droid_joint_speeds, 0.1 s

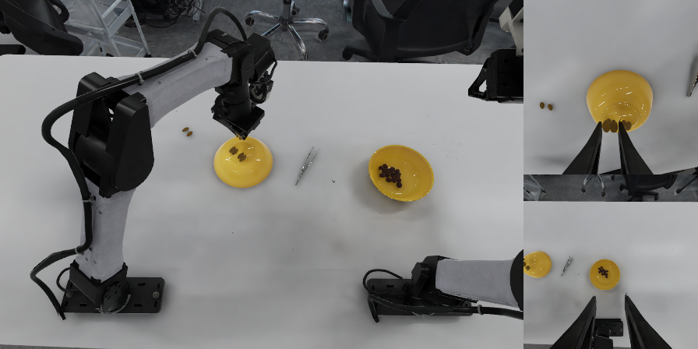R joints -13 78 99 -85 -6 -11, 277 -354 322, 47 1 -88, 0 -100 -1, 35. L joints -35 126 108 -71 0 0, 356 60 90, 4 -2 -100, -57 -82 -1, 19. Camera -81 2 715, 46 1 -89, 1 -100 -1

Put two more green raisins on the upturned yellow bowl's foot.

[0.00, 0.00, 0.00, 0.00, 0.00, 0.00, 0.61, 0.00, 0.01, -0.03, 0.01, 0.00, 0.00, 0.81]
